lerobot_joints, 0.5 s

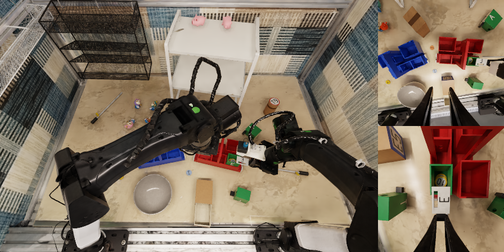R joints 4 82 47 -46 -22 -71, 247 -227 68, 10 37 -92, 97 -25 0, 15. L joints -58 114 114 -79 -11 -45, 256 -30 197, 25 -6 -97, -20 -98 1, 26. Camera -2 0 744, 52 1 -86, 0 -100 -1
{"right_j1.pos": 4.0, "right_j2.pos": 82.3, "right_j3.pos": 46.8, "right_j4.pos": -46.3, "right_j5.pos": -21.7, "right_j6.pos": -70.6, "right_grip.pos": 16, "left_j1.pos": -57.5, "left_j2.pos": 113.6, "left_j3.pos": 113.9, "left_j4.pos": -78.6, "left_j5.pos": -11.2, "left_j6.pos": -44.9, "left_grip.pos": 28}

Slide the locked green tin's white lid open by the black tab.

{"right_j1.pos": 3.9, "right_j2.pos": 82.0, "right_j3.pos": 46.4, "right_j4.pos": -46.5, "right_j5.pos": -19.7, "right_j6.pos": -70.2, "right_grip.pos": 0, "left_j1.pos": -57.5, "left_j2.pos": 113.6, "left_j3.pos": 113.9, "left_j4.pos": -78.6, "left_j5.pos": -11.2, "left_j6.pos": -44.9, "left_grip.pos": 28}
